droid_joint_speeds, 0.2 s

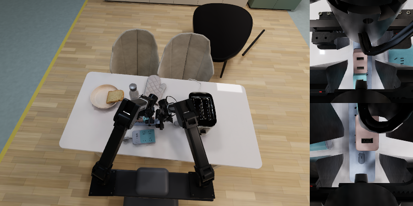R joints 22 152 93 -21 -18 112, 404 -16 22, -1 37 -93, 100 1 0, 65. L joints -28 144 99 -38 8 -117, 408 21 67, 0 -13 -99, -100 0 0, 54. Camera -93 8 1131, 51 -1 -86, 2 -100 2

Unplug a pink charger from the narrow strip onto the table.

[0.00, 0.04, 0.03, 0.02, 0.00, 0.00, 0.26, 0.00, 0.03, -0.02, 0.05, 0.01, 0.01, 0.40]
